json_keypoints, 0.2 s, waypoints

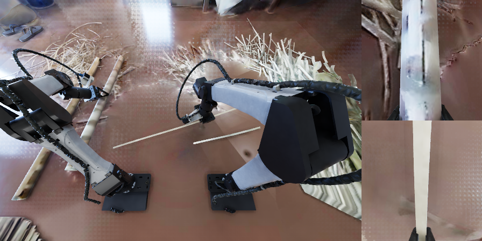R 299 -121 52, -1 -1 -100, 93 36 -2, 9. L 470 471 52, 54 -31 -79, 6 -92 40, 40. Camera 56 -6 557, 43 0 -90, 0 -100 0
{"right": {"points": [300.5, -119.5, 172.1, 285.7, -126.2, 52.3, 312.4, -116.0, 51.8]}, "left": {"points": [405.5, 507.7, 145.8, 472.0, 443.7, 63.4, 468.3, 498.5, 39.6]}}

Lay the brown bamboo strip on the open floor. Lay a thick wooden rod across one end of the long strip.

{"right": {"points": [301.7, -118.2, 174.1, 291.7, -122.6, 54.2, 310.4, -115.7, 54.0]}, "left": {"points": [407.0, 506.0, 194.8, 480.4, 463.8, 109.2, 479.8, 482.4, 101.9]}}
